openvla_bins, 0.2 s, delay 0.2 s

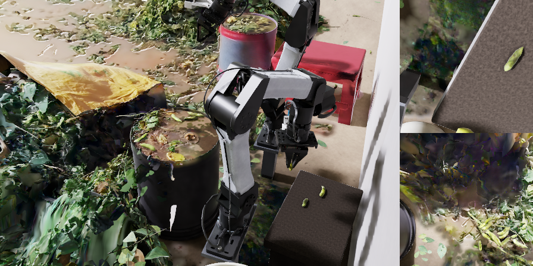R 19 -332 1356, -44 60 67, 38 -56 74, 95. L 249 83 1120, -4 83 56, 100 5 1, 12. Camera 1048, 0 -80 -60

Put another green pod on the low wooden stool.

128 128 128 128 128 128 255 145 159 143 129 148 142 29
